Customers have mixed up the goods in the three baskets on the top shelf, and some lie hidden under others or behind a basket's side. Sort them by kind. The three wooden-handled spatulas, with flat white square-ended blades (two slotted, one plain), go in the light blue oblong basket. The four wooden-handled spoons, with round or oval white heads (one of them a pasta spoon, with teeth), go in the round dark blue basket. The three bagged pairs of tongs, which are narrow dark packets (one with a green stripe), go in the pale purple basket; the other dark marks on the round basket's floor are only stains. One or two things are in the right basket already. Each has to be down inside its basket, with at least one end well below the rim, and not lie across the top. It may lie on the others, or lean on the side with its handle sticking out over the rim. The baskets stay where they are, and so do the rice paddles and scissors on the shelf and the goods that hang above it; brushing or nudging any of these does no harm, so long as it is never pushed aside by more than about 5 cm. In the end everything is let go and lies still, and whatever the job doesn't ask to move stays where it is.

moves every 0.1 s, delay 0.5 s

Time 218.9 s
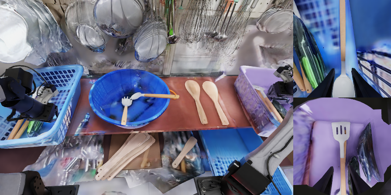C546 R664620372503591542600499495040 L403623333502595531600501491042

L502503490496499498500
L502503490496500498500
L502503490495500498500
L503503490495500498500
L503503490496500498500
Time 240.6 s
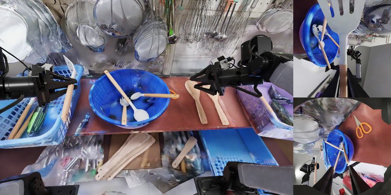C546 R549582351431557544558580487040 L444570331583531547523405521016

R573503496496494480500 L448558514499506519490
R573505497496494480500 L455563513502510522490
R573507499496494480500 L458567514504513524490
R575510503496495480500 L474571507504519526490
R577511506497496479500 L487573500503523526490
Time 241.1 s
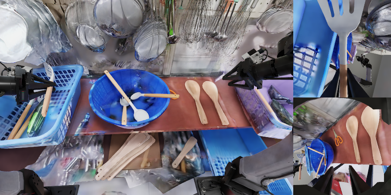C546 R583584355452575544579560484040 L418584340572549550538413530016

R580514511498496478500 L499563495503525526490
R582516515499497476500 L508557490501526526490
R581520519498498477500 L514542489502526526490
R581523523498500477500 L515531488504525527490
R577529526497500477500 L516525486503522523490
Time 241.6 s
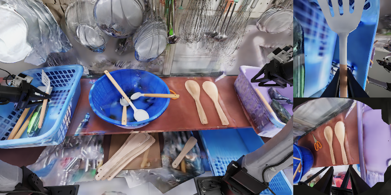C546 R617588358474587542592535483040 L399609348559567544565428524016

R574534527497499477500 L516520484502519520490
R556539532498497480500 L514515486501515515490
R541541536500495484500 L514515485499512511490
R523538528501496490500 L514518483496510505490
R512534520501497494500 L515521480494508502490
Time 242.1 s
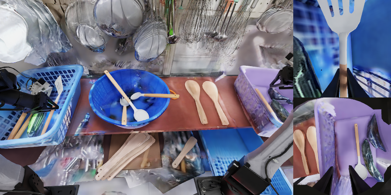C546 R648598364498593536598510481040 L399626348544583534589454498016

R503523514501497497500 L513514484496506499490
R499519511501497498500 L512509488497504498490
R499513509501497499500 L512507488497504497521
R498509508500497499500 L512507488497504497521
R498505508 L512508487497504497518
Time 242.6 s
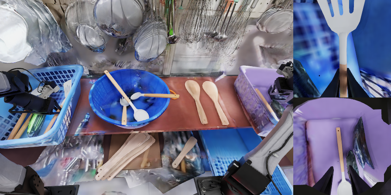C546 R665617371513594531598493481040 L402631348533589532594470485016

R497505508 L513508485496504497500
R497505508 L514509483495504496500
R496505508 L514509482494504496500
R497505507 L513500473493498500500
R497505507 L511491464493493503500
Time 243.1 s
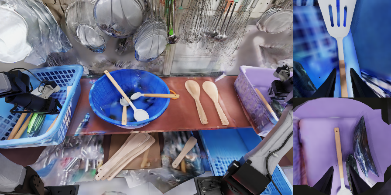C546 R666621372514594531598491482040 L401631349532589533595472484035

R496505507 L507474448491485508528
R496505507 L502459438490480511528
R496505507 L483458438485475513515
R496505507 L468466438479473513500
R496505507 L461488452477475509500
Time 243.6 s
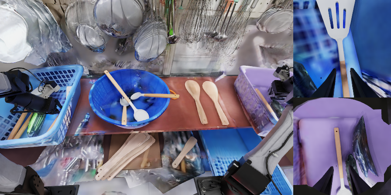C546 R666621372515594531598491482040 L401631348530589534595474484036

R496505507 L458499466480478506500
R496505507 L475521477485486502500
R497505506 L489537486489493500500
R499503505 L501537487491497499500
R500499503 L505533488493499498500
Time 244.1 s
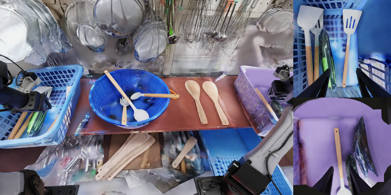C546 R666621372515594531598491482040 L393610338503591541599494508064

R501497502 L506524489494499498500
R501497502 L507519488494499498500
R502497502 L508517487493499497500
R501497502 L508517485493499497500
R501497502 L509518484492499497500
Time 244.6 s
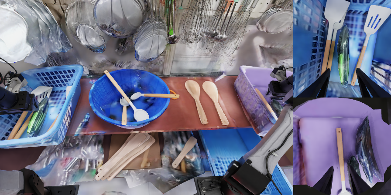C546 R665623374514594531598491484040 L382613336492594534598501522064

R501497502 L509518484492499497500
R501497502 L509518484492499496500
R501497502 L509518484492499496500
R501497502 L509518484492499496500
R501497501 L510518484492500496500
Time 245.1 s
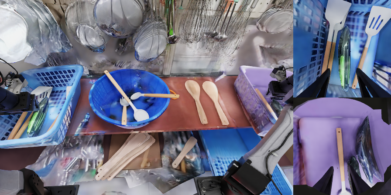C546 R665623374514594531598491484040 L381614337490593535597502522064

R501497502 L510518484492499496500
R501497502 L510518484492499496500
R501497502 L510518484492500496500
R500500500500500500500 L500500500500500500500
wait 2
L502503496
L503506493497500499500
L504506493496500498500
L504506493496500498500
L504506493496500498500
L503506493496500499500
L503506492496500498500
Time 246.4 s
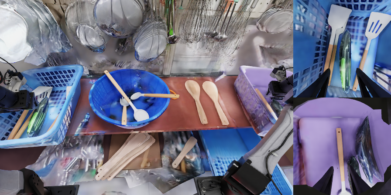C546 R665623374514594531598491484040 L380612339489592538597503523064

L504506493497500498500
L504506493497500498500
L503506493496500498500
L503506492496499498500
L503506493496500499500
L503506493496500498500
L504506493496500498500
L504506493497500498500
L504506493497500498500
L504506493496500498500
L504506492496499499500
L503506492496499499500
L504506493497500498500
L504506493497500498500
L504506493497500498500
L504506493496500498500
L504506493496500498500
L504506492496500498500
L504506492497500498500
L504506493497500498500
L504506492496499499500
L503506492496499498500
L504506492496500498500
L504506493497500498500
L504506493497500498500
L504506493496500498500
R502515506505496502500 L506518491500500499500
R504529512510493504500 L509531489504500499500
R503537512510493506500 L511548487502500497500
R502539509509494507500 L511552488500500495500
R503529505506497505500 L507541498502500496500
R503520503504499503500 L506539501502499496500
R502512502503500502500 L507534499500499496500
R499514500501500503500 L508530498499499496500
R498508497500501503500 L509523497498500496500
R499502495499502502500 L511519494498500496500
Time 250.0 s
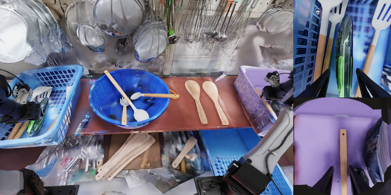C546 R665634377508593537599496490040 L382625335490592537597501523064

R499502495499502502500 L509514491496500497500
R500503495499502502500 L507510489495501498500
R500503494499502502460 L507510488495501498460
R500503494499502502460 L507510488495501498460
R500503494499502502483 L508510488495501498460
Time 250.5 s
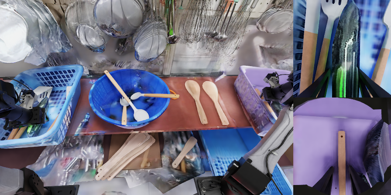C546 R666635379509591540599495490040 L382634337490591539597500524064

R500503494499502502484 L509510489495501498460
R500503494499502502484 L509510488495501498460
R499503495 L508510488495501498460
R495487494500501503490 L512498486494500496490
R491472492500500504490 L517486484494500494490
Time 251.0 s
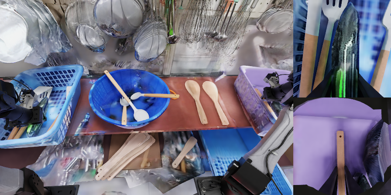C546 R666635379509591540599495490017 L382634338490591540597500524043

R487456489499500504490 L518470481493500494490
R486438487500500504490 L518457480494500496490
R489423490502500501490 L514449486497500498490
R495410497506500497490 L512451490499500499490
R498422500507500496490 L512471488497500498490
R497442499506500497490 L513489486495500497490
R495469495502501499490 L513507483493501497490
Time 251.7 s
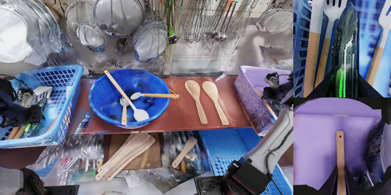C546 R664635377506593538600498490017 L382628336491592538597499524043

R497485494500502500490 L510513484492501497490
R498485496 L509511487494501498490
R498485496 L509511487494501498490
R498484496 L510511487494501498490
R499484497 L510511487494501498490
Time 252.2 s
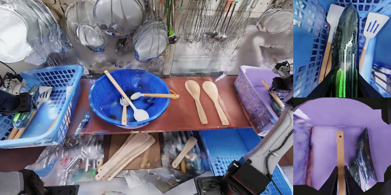C546 R664618377507592539599496490017 L382613337490590541597500524043

R500482497 L510511488494501497490
R500481497 L510511488494501497490
R500481498 L510511488494501497490
R500481498 L510511488494501497490
R500482497 L510511488494501497490
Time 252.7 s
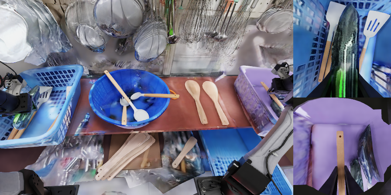C546 R663619376506592538599498490017 L383613337490591541597500525043

R500481497 L510511488494501497490
R500481498 L509510488495501498490
R500481498 L508508490496501498490
R500481498 L504504494
R500481498 L502501497
R500481497 L502500498
R500482497 L501500498
R500481498 L501500498
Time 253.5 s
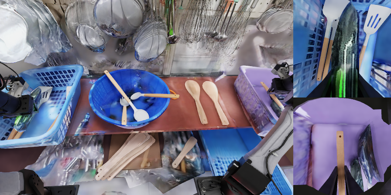C546 R663619376506592538599498490017 L384615335491592537597499524043

R500481497 L501500498
R500481497 L501500498
R500481498 L502500498
R500481497 L501500498
R500481498 L501500498
R500481497
R500481498
R494473501506492499490
R488465504510483499490
R483452504514474498490
R481440503517469496490
R468432497518465496490
R456426493519463496490
R436419490518463496490
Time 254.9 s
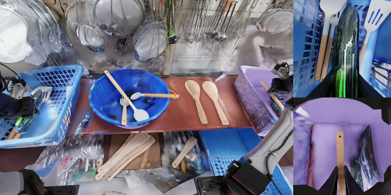C546 R663619376505592539600498492017 L385616334492593536597499524043

R421421489517465496490
R414428486514470498490
R410435487512473499490
R410441486510477500490
R412446483508480501490
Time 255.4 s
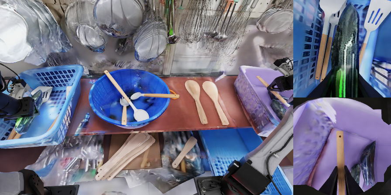C546 R656609376490586550597496525017 L385616333492593536597499524043

R413450481506484503490
R413452481505488505490
R415457480503490504490
R417460478502492503490
R421462481503494501490
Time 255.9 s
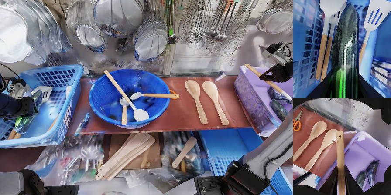C546 R627589372476581554584489553017 L385616333492593536597499524043

R426464484504496500490
R427464488505498500490
R428463492507499501490
R427460494509499502490
R427457495511500503490
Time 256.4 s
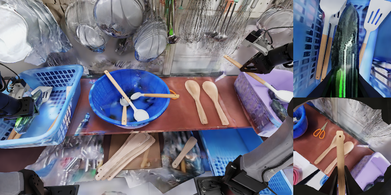C546 R596576368466579552573487567017 L385616333492593536597499524043

R426455497511501504490
R426453499512502505490
R425458504510502506490
R424464509509503507490
R422471510508503508490
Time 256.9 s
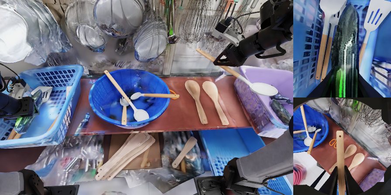C546 R563568365460578549566487574017 L385616333492593536597499524043

R420476510507503508490
R420475509509503510490
R419470510511503512490
R419473511511503513490
R417475513511503514490
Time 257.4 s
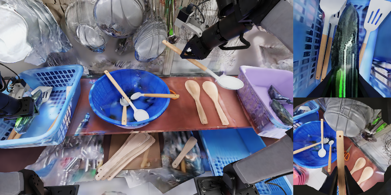C546 R528560362453575547560487579017 L385616333492593536597499524043

R417483515512503516490
R418488516512503517490
R426508517511503517490
R431524517510503516490
R445537516510503515490
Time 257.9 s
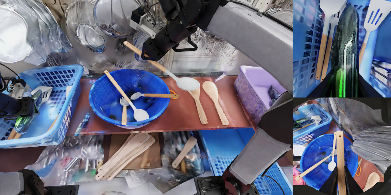C546 R494563361447573544556490582017 L385616333492593536597499524043

R453544515510503515490
R467539513509503513490
R475529513509503513490
R481512511509503512490
R485503509509503511490
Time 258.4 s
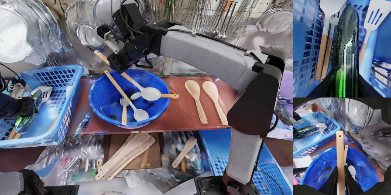C546 R466578363441567545555492583017 L385616333492593536597499524043

R487496507508502509490
R490499505506501507490
R493496500503500504490
R494494497502498501490
R495494496501498500522
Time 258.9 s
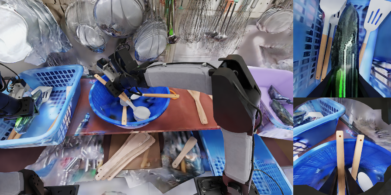C546 R460605364441566546557494582017 L385616333492593536597499524043

R495494497501498501522
R495493497501499501518
R494493497
R495493498
R495493498
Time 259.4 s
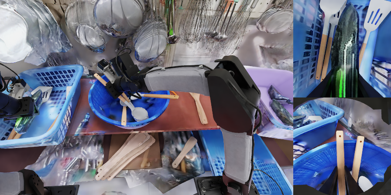C546 R459605365438562549558494581018 L385616333492593536597499524043

R495493497
R494492498
R494493497
R494493497
R494493497
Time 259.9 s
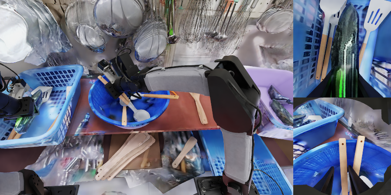C546 R459606365438562548558494581037 L385616333492593536597499524043

R494493497
R494493497
R495493498
R496493500
R497493501
R497493501
R497493501
R497493501
R497493501
R497493501
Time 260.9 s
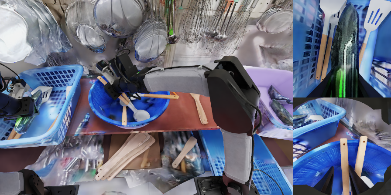C546 R458606364438562548557493582037 L385616333492593536597499524043

R497493501
R498493501
R499494502
R500496502
R500497502
R500497502
R500497502
R500497502
R500497502
R500497502
R501498501
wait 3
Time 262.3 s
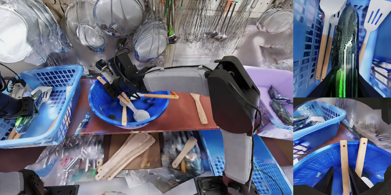C546 R457605364437561548557493582037 L385616333492593536597499524043

R507492493493500506500 L511495499499498489490
R513484486485501512500 L521490499498495478490
R518472481480501520500 L527473500501490468490
R521460478478501526500 L528458503504485463490
R525454476475501529540 L536444498507483461490
R525453475474501531540 L547435494508482459490
R527455472472501531531 L563434492509485459490
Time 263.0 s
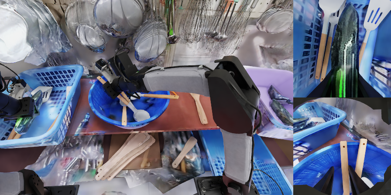C546 R457604363436561546557498582037 L387615332497594535597495524043

R527457471472501531511 L574433492510488460490
R528456471472500531506 L580446497510492462490
R529455471472500531500 L583457502510496464490
R530454471472499530500 L584464505509499465490
R531454470473499530500 L582466508509501467490
